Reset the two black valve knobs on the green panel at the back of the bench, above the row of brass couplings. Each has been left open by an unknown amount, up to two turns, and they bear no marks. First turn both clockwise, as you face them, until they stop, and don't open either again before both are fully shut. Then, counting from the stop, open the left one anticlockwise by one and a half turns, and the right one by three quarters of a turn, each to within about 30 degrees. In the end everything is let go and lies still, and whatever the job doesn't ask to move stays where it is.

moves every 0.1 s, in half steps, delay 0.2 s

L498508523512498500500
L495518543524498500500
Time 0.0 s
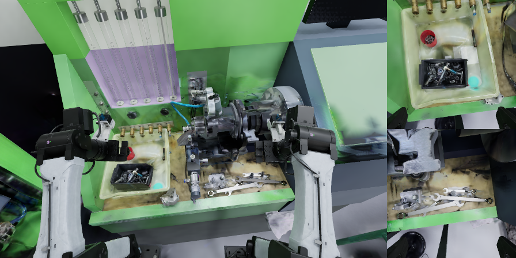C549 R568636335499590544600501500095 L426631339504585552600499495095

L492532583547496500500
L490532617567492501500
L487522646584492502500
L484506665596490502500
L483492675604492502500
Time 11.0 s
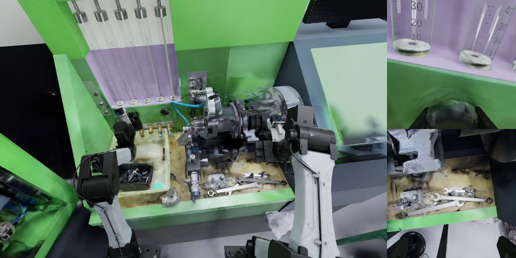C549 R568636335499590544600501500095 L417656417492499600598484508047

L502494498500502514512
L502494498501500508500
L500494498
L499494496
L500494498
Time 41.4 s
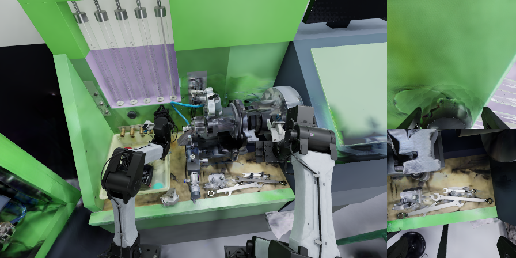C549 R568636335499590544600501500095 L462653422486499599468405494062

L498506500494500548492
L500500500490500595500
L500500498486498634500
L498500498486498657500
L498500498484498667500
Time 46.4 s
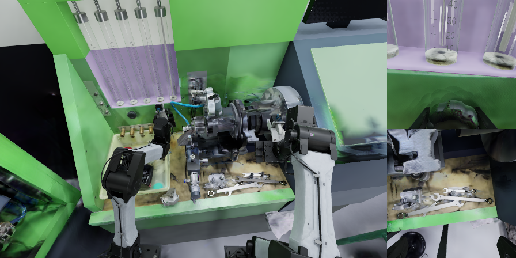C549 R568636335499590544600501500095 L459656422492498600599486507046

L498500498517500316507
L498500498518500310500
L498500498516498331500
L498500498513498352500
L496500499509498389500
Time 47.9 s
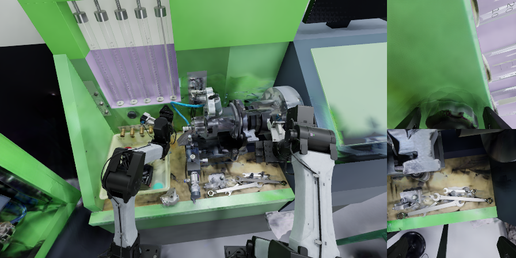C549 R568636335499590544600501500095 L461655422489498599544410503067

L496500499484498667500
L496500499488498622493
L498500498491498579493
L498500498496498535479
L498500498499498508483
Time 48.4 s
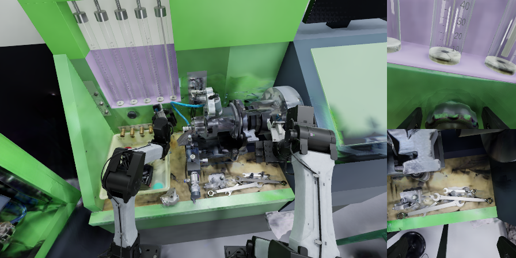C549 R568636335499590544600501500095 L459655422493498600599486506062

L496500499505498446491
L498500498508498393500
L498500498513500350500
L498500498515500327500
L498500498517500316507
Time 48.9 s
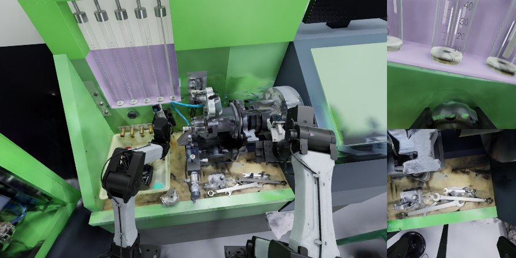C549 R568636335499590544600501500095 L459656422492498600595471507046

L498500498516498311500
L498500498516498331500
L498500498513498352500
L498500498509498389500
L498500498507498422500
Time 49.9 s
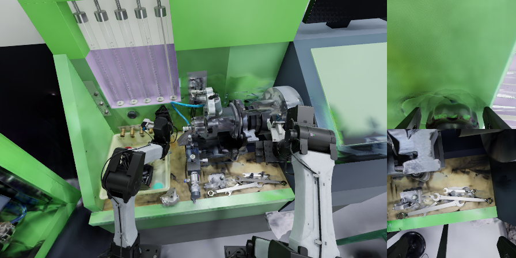C549 R568636335499590544600501500095 L461655422488499599489401498066

L498498498501498494500
hold
hold
hold
hold
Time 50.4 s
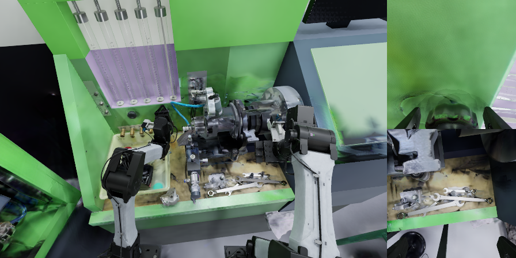C549 R568636335499590544600501500095 L461654422487499599485401497067

L500500498496500535509
L502500498493500568509
L502494489490500607505
L503488479486500632500
L503484461485500649500
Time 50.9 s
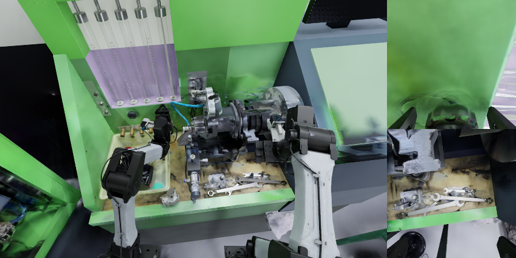C549 R568636335499590544600501500095 L461655422487499599500400499075

L503478449486500655500
L489484445485500659500
L475492449487500661500
L440502460486500655510
L418508469486502644510
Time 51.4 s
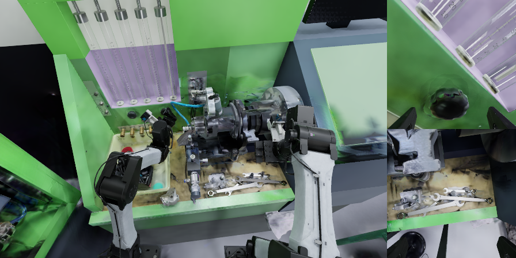C549 R568636335499590544600501500095 L460654414491498600575434506076

L383504480493502603505
L373500483497504565500
L382496484500508535500
L392494486501512520500
L417492492504514511500
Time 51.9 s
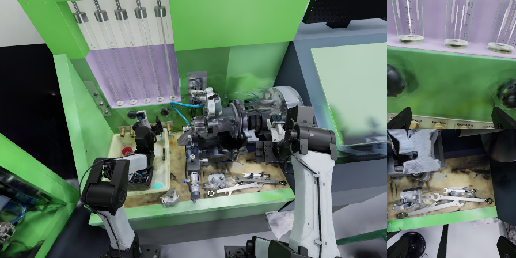C549 R568636335499590544600501500095 L436657408487501599599493513085

L437494497504514510500
L467498508503514508500
L485502519501514506500
L498504535501512506500
L502508546499510504500
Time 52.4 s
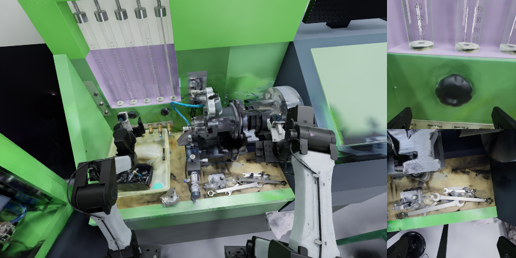C549 R568636335499590544600501500095 L417655407488499599599498512085

L498512545497506505500
L497514541495506505500
L497518531492504503500
L498520523490504504500
L498526514490504504500
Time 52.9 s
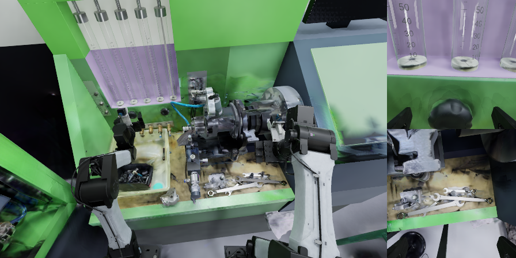C549 R568636335499590544600501500095 L417652415491495599600498509085

L498528511490504504500
L499530508492504503500
L499528508492504503500
L499528508492504503500
L499526508492504503500
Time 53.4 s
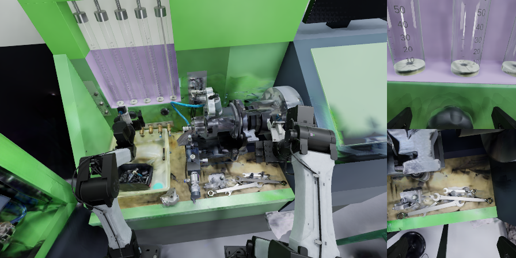C549 R568636335499590544600501500095 L417652416491496600600498509085

L497522507494504503500
L499514504
hold
hold
L500496500
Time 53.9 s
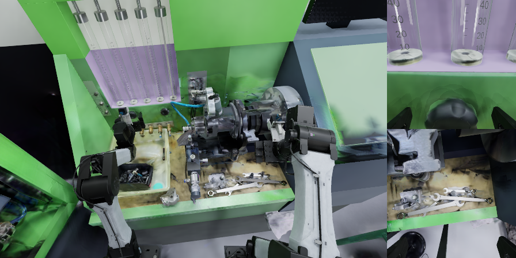C549 R568636335499590544600501500095 L417655417493499600600499507085

hold
hold
hold
L500498500496498537487
L500498500493498576487
L500498500488498632493
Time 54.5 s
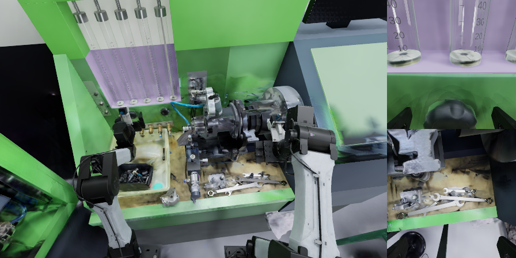C549 R568636335499590544600501500095 L417655417494499600600501506082

L500498500485498671500
L500498500481498698500
L498498500480498713500
L498498500482498682500
L498498500485498651500
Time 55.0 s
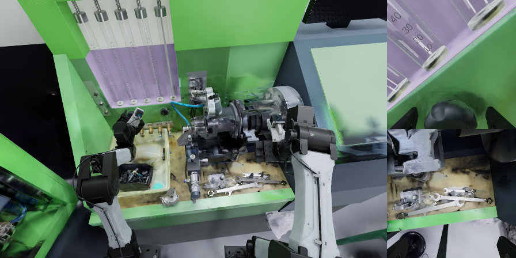C549 R568636335499590544600501500095 L416654417495502600567574502073

L500498500490498605487
L500498500493498566487
L500498498497498529477
L500498498500498502484
L500496500505498446492
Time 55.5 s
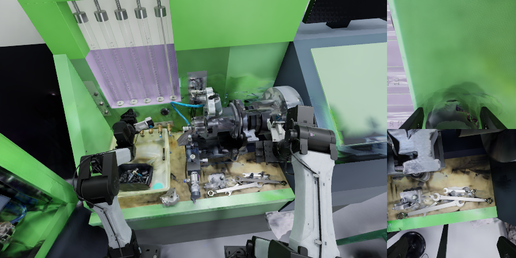C549 R568636335499590544600501500095 L417653417494505600498600495056

L500498500509498397500
L500498498514498358500
L500498498515498337500
L500498500517498327500
L500500500516498321500
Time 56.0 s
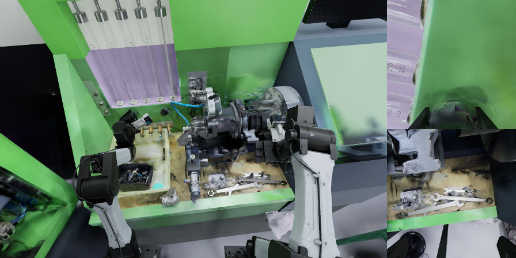C549 R568636335499590544600501500095 L416653417495503600535594499047

L500500500516498319500
L500500500517500316500
L502500500517500316500
L502500500517498314500
L502502500517498314500
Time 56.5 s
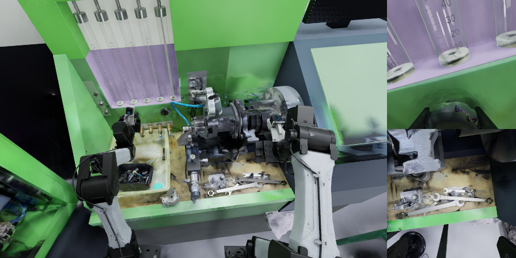C549 R568636335499590544600501500095 L417655417495499600598520505047

L500502498517498314500
L500502498517498314500
L500500498517498314500
L500500498514498335500
L500500498512498356500
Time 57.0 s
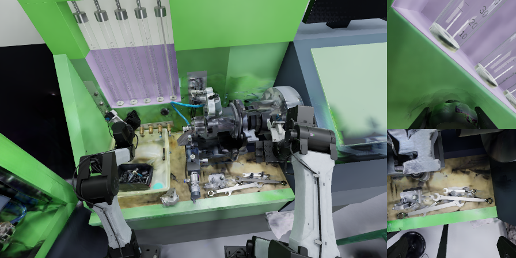C549 R568636335499590544600501500095 L418655417491497600566425504047

L502500498510498393500
L502498498507496424500
L502498498504496451520
L502498498503496469520
L502498498499498518512
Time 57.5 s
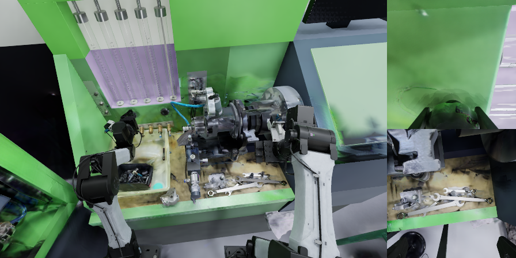C549 R568636335499590544600501500095 L419655417488499599502400499051

L502498498495498564500
L502498498489498615500
L502498498487498648500
L502498498485498671500
L502498498484498681500
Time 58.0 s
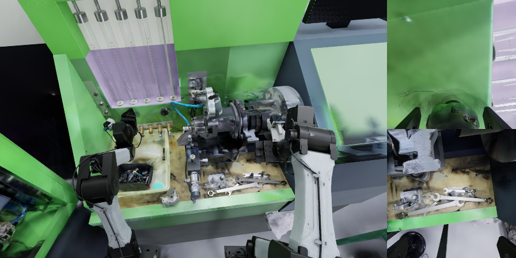C549 R568636335499590544600501500095 L418655417489498599527404501067

L502498498483498687500
L502498498484498689500
L502498498482498690500
L502498498482498692500
L502498498482498692500
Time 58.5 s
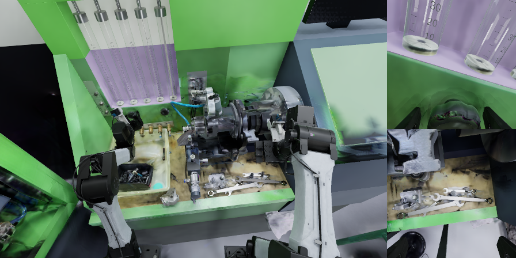C549 R568636335499590544600501500095 L417655417493498600597478506067

L500496498482498692500
L500496498482498692500
L500496498482498692500
L502494498487498661500
L502494498490498630500
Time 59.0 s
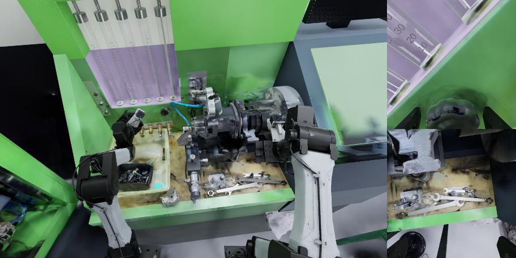C549 R568636335499590544600501500095 L416654417495503600560580501067

L502492498493498588493
L500492498496498558493
L500492498498498525480
L500492498500498500484
L502492498507498444492
